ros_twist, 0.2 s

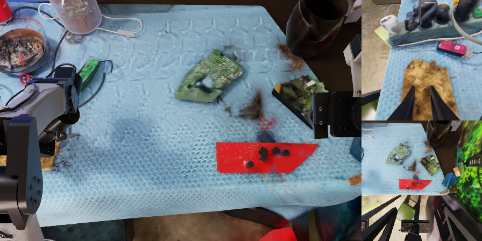R 276 -270 302, 44 1 -90, 3 -100 0, 92. L 322 347 36, -10 67 -73, 99 8 -6, 30. Camera -2 6 847, 44 -2 -90, 0 -100 2

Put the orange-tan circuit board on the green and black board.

right_twist: {linear: {x: 0.000, y: 0.000, z: 0.000}, angular: {x: 0.00, y: 0.00, z: 0.00}}
right_gripper: {position: 0.092}
left_twist: {linear: {x: 0.000, y: 0.000, z: 0.000}, angular: {x: 0.00, y: -0.01, z: 0.00}}
left_gripper: {position: 0.030}
